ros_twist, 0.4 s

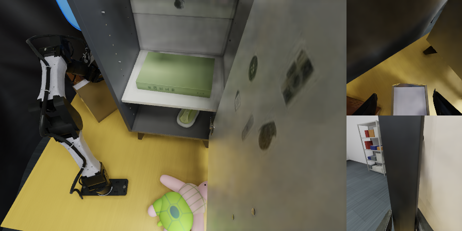R -149 -153 488, -45 90 -1, 90 45 0, 28. L 456 342 254, 50 -48 -72, -67 -74 3, 71. Camera -165 -6 834, 55 2 -84, 0 -100 -2

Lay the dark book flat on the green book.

right_twist: {linear: {x: 0.000, y: 0.000, z: 0.000}, angular: {x: 0.00, y: 0.00, z: 0.00}}
right_gripper: {position: 0.000}
left_twist: {linear: {x: 0.005, y: -0.004, z: -0.013}, angular: {x: 0.00, y: 0.00, z: 0.00}}
left_gripper: {position: 0.072}
